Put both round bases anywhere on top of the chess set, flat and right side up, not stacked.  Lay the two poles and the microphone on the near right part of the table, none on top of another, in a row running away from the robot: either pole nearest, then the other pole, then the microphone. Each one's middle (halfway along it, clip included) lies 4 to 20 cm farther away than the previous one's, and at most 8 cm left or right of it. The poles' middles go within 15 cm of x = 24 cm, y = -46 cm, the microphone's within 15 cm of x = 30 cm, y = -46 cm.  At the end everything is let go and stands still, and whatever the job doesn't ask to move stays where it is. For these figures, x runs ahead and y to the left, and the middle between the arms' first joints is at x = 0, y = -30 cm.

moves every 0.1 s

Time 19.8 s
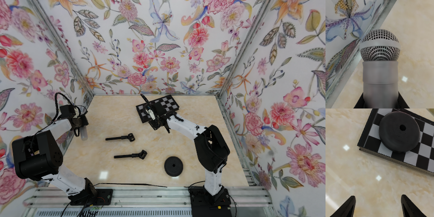C550 R489674370472583548574487566062 L362679374472580553589501545036

R514497466494501505500 L518459500502516499490
R513495467495501505500 L527464501503516500490
R515497465494501505500 L537474499503517500490
R520500457492501504500 L547480497502519499490
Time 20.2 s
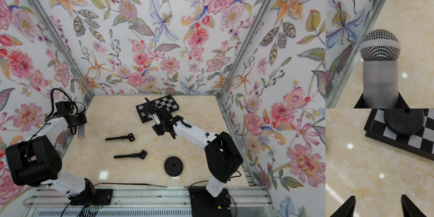C550 R494673360469584545574491567062 L368671373478579557594501534036

R515499466493501504500 L543483499502517499490
R515499466493501504500 L545489497502518498490
R518503462492501504500 L547494495502518499490
R523506454490501503500 L553497493501520499490
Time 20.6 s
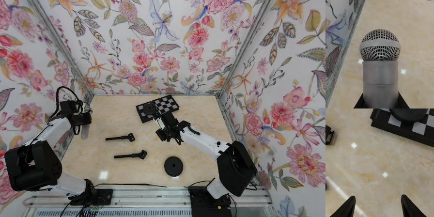C550 R499671350466584542574496567062 L379669373487580559598501520036

R518503463491501503500 L545494495502517499490
R518502464491501503500 L544492497503517498490
R521505461490502503500 L545492497503517498490
R526508453489502502500 L551494495503519498490
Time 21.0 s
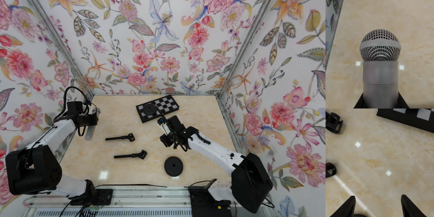C550 R505670341464584539574501568062 L391669372496580560600501506036

R521506461490502501500 L545493495503516498490
R520505462490502502500 L544493494503516498490
R522508460489502502500 L545493495503517498490
R527510452488502502500 L551493494502519499490
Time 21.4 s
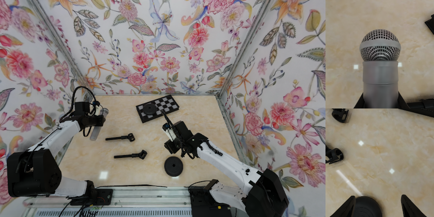C550 R511670331461585536574505567062 L403669371504580560600501492036

R522508461489501501500 L544494494502516498490
R520510461489501501500 L543494493502516498490
R522514458488501501500 L545493492503517498490
R526517451486501501500 L551494492503519498490
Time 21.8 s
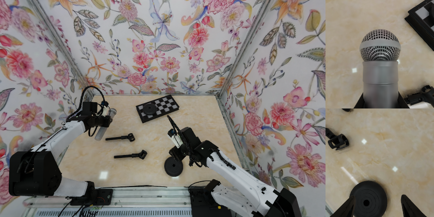C550 R517670321459585533574510567062 L415669370513580559598501478036

R521513460488501501500 L543494492502516497490
R513522472488501501500 L542493492502516497490
R508534479488501500500 L544493492502517497490
R507542482488501501500 L551493492502519498490
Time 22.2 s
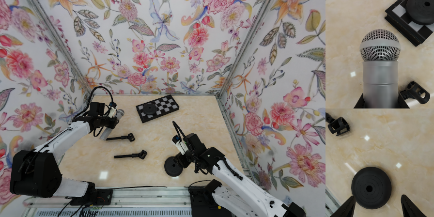C550 R521674314458586528574514566062 L425669369519580557594500467036

R503530487492501502500 L544493494502517497490
R499522494495501503500 L543493496502516497490
R497519497497500503500 L544492497502517497490
R497524497496501502500 L550492498502519497490
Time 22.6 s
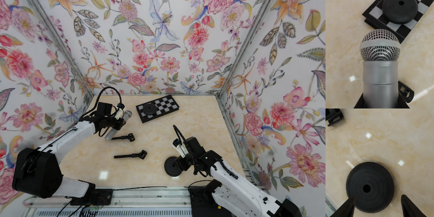C550 R522682312458587525574517565062 L437669367527580553589500454036

R499520496496501502500 L544492497502516497490
R498512496497501502500 L544493497502516497490
R498504497498501502500 L545493496502517497490
R499503496497501502500 L552493496502519497490
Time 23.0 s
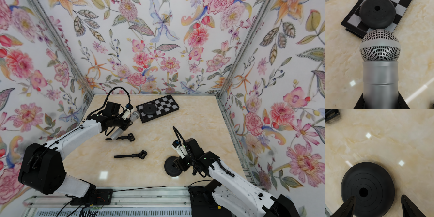C550 R522686313458587525574517565062 L450669366535580548580501440036

R500504494496501501500 L544493496501517496490
R500505494496501501500 L544493495501517496490
R500505494496501501500 L545493495501517497490
R500505493496501501500 L552493494501519497490
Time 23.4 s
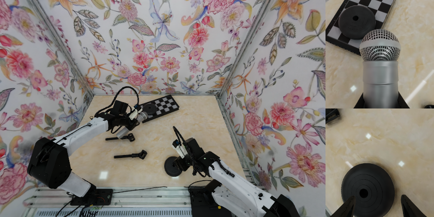C550 R521686313457587525574517565062 L462669366542580543571501430036

R501505493495501501500 L544493493501517497490
R501506492495501501500 L544493492500517496490
R501506493495501500500 L544494492500518496490
R501506493495501500500 L552494492500520497490
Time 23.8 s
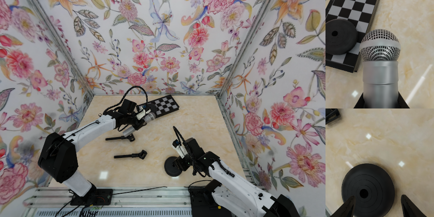C550 R521686313457587525574518565062 L473669365547580537561500421036

R501506493495501500500 L544495490500517497490
R501505493495501500500 L544495488499518497490
R501505493495501500500 L544494489499518496490
R501505493495501500500 L551494490499520496490
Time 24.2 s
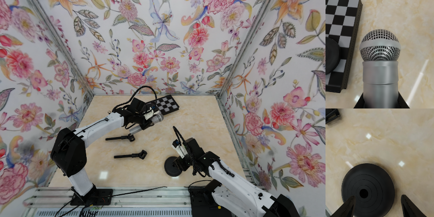C550 R521686313457587525574518565062 L486668365552580530549500413036

R501505493495501500500 L542495489499517496490
R501505493495501500500 L543498485499518497490
R501505493496501500500 L544499485498518497490
R502504494497500500500 L547498488499519497490
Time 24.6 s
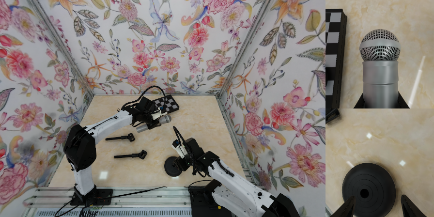C550 R521686313457587524574519564062 L497669364556580523537501407036

R502504494 L541499487498517497490
R502504495 L530506485498516497490
R502503495 L521511486498514497490
R502503496 L518513488498514497490
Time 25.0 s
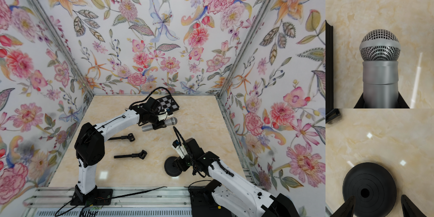C550 R521687312457587523574520564062 L505672362558580516527500404036

R502503496 L518512490498513497490
R502503496 L519508490499512496490
R502503496 L518503490499511495490
R502503496 L518501489499510495490
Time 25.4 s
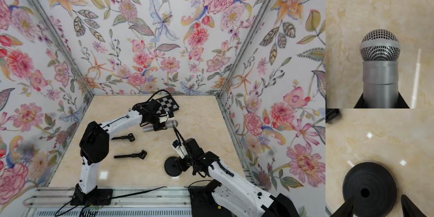C550 R521687312457587523574520564062 L506677362558581512521499402036

R502502496 L518500490499510495490
R501501497 L518501491499510495490
L517501491499510495490
L515499490499508495490
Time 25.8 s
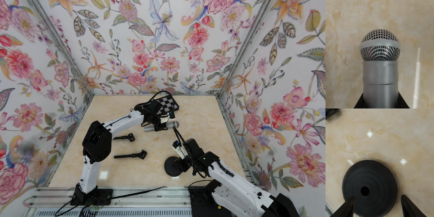C550 R521687311457588522574520564062 L508679362558581509517499401036

L513497490499507495490
L513495490499506495490
L513495490499506495490
L513495491499506495490
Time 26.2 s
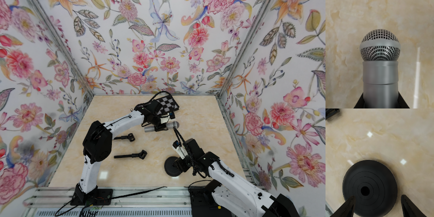C550 R522687311457588522574520564062 L508680362558581509516499401036

L512495491499506495490
L512495491499506495490
L512495491499506495490
L512495491499505495490
L512495491499505495490
L512495491499505495490
L512495491498505495490
L512495490498505495490
L512495490498505495490
L512495490498505495490
L512495491498505495490
